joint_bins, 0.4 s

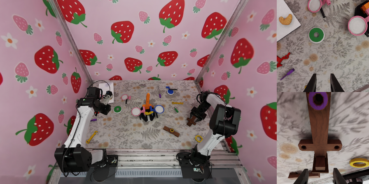R joints -17 106 76 -75 -8 27, 265 -366 65, -20 22 -95, -72 -70 -1, 41. L joints 2 74 71 -65 14 25, 287 276 203, 39 -23 -89, -45 -89 3, 24. Camera -118 62 886, 63 0 -78, -1 -100 -1

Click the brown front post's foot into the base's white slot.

129 129 119 138 128 129 106 128 128 128 128 128 128 63
